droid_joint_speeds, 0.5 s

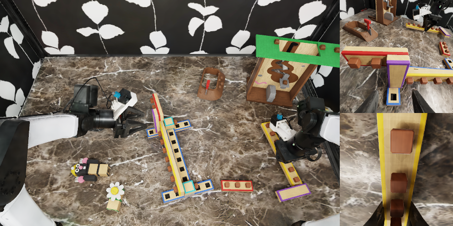R joints -12 94 50 -44 0 -26, 262 -360 22, 4 -1 -100, 24 -97 2, 31. L joints -8 106 52 4 61 37, 356 102 97, 18 -91 -37, -96 -25 15, 48. Camera 1 5 712, 53 1 -85, 0 -100 -1

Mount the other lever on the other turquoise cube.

[0.00, 0.00, 0.00, 0.00, 0.00, 0.00, 1.00, 0.00, 0.00, 0.00, 0.00, 0.00, 0.00, 0.46]
